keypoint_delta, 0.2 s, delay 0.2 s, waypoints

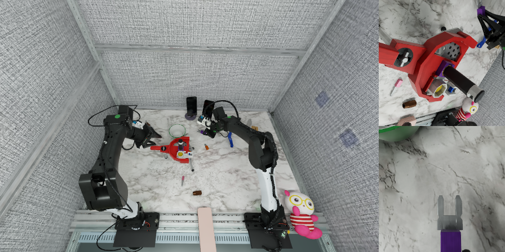R 120 827 592, -50 82 27, 48 1 88, 13. L -145 648 416, 64 74 21, 61 -65 46, 42. Camera 882, 2 79 62, 100 -2 0

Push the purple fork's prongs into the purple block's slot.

R506471465503500504488499482 L502502504485513512484509492
